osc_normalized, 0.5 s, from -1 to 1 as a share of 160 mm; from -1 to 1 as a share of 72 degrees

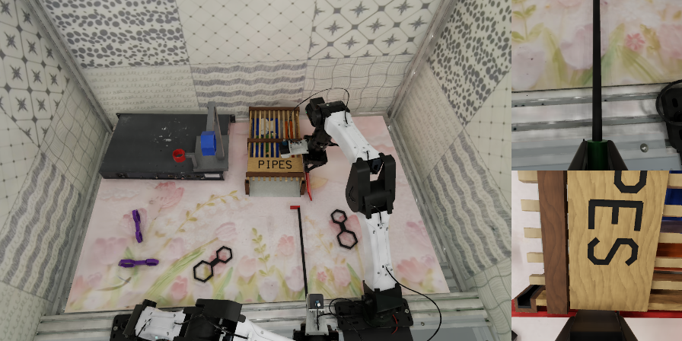R 451 -179 88, -1 20 -98, 100 -3 -2, 34. L -23 -122 63, 63 -3 -78, -6 -100 -1, 17. Camera -138 5 928, 57 -1 -82, -5 -100 -2

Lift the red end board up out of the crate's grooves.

[0.007, 0.001, 0.019, 0.001, -0.004, 0.001, -0.27, 0.000, 0.000, 0.000, 0.000, 0.000, 0.000, 1.00]
